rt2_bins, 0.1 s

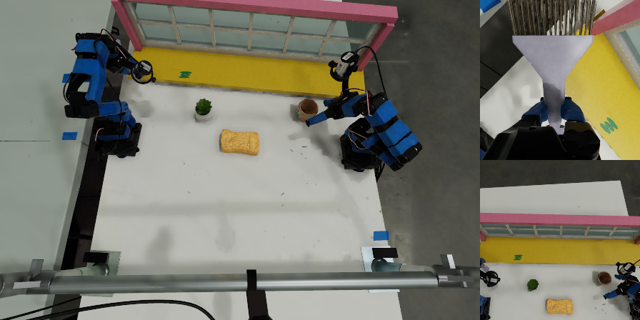R 101 -224 78, 44 38 -81, 65 -76 0, 91. L 177 316 104, 31 -1 -95, 72 -64 25, 19. Camera -279 -3 668, 33 0 -94, 6 -100 2

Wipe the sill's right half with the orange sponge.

0 128 128 128 128 128 128 50 128 128 128 128 127 128 255
